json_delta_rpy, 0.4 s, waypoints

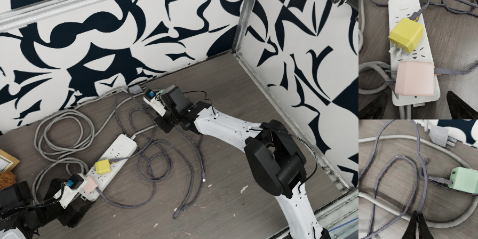R 566 -120 36, 58 29 -77, 45 -89 0, 4. L 426 209 39, 30 -60 -75, -93 -35 -9, 91. Camera 164 -9 776, 43 -20 -88, -45 -89 -1

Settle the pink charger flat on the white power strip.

{"right": {"position": {"x": -0.1, "y": 0.0, "z": -0.1}, "grip": 0.00}, "left": {"position": {"x": 15.7, "y": -14.3, "z": 20.7}, "rotation": {"roll": -3.1, "pitch": -8.8, "yaw": -4.2}, "grip": 0.97}}
